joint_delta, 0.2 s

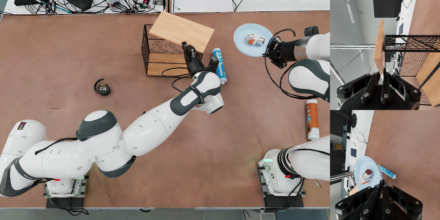R joints 19 -40 -7 -165 11 158 67, 432 -411 310, 49 25 -83, -74 -38 -55, 4. L joints 82 -67 -133 -72 53 112 -31, 531 -63 256, 94 35 0, 0 1 -100, 13. Camera -89 22 1038, 35 1 -94, -1 -100 -1

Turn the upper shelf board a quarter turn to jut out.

R500500500500500500500496 L483527510469512509500487
